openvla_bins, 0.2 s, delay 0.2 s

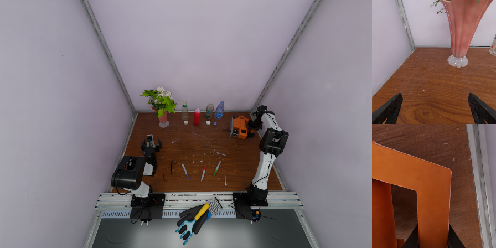R 544 39 1039, 6 41 91, 97 19 -15, 26. L -250 119 900, -22 -63 75, 97 -11 19, 91. Camera 895, 1 -63 -78

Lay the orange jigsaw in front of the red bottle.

128 128 128 128 128 128 41 128 128 128 128 128 128 255
